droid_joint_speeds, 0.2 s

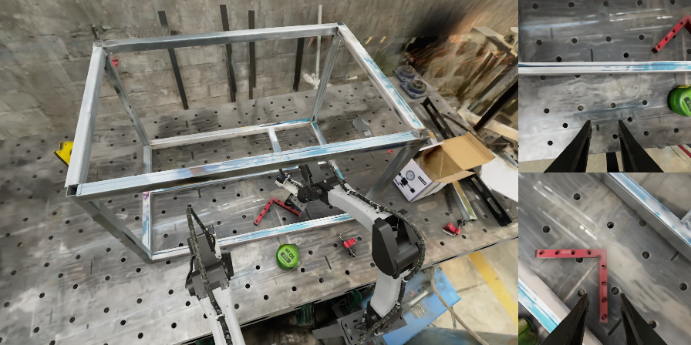R joints 9 114 83 -34 -15 -27, 458 -95 70, 37 32 -87, 63 -77 -1, 41. L joints 6 74 59 -52 7 10, 291 219 140, 39 -8 -92, -11 -99 4, 36. Camera 58 188 954, 52 -20 -83, -31 -95 3

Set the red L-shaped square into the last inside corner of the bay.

[0.00, 0.00, -0.01, 0.01, -0.01, 0.00, 0.56, 0.02, 0.01, 0.00, -0.01, 0.03, 0.02, 0.61]
